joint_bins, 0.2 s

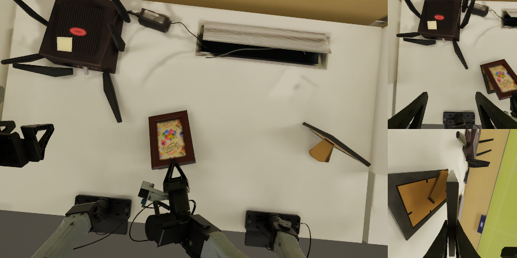R joints 82 103 55 0 55 -48, 196 65 108, 87 25 -43, 40 14 90, 13. L joints 14 77 98 -84 6 11, 276 360 305, 46 0 -89, 2 -100 1, 79. Camera 298 25 707, 2 -2 -100, 10 -99 2

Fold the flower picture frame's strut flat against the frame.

130 133 121 143 130 128 0 128 128 128 128 128 128 222
